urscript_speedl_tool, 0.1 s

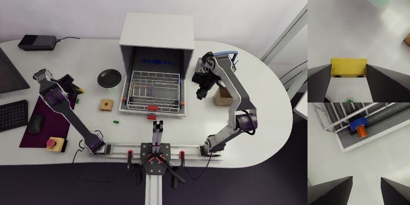R 251 727 445, -11 99 -2, 48 7 87, 33. L -461 854 551, 42 86 29, 66 -7 -75, 41. Camera 920, 1 88 48, 100 -1 0

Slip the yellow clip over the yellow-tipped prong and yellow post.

speedl(in_tool([0.000, 0.000, 0.000, 0.00, 0.00, 0.00]), a=5) # right
rq_move(158) # right
speedl(in_tool([-0.005, 0.144, -0.018, 0.08, -0.42, -0.41]), a=5) # left
rq_move(255) # left
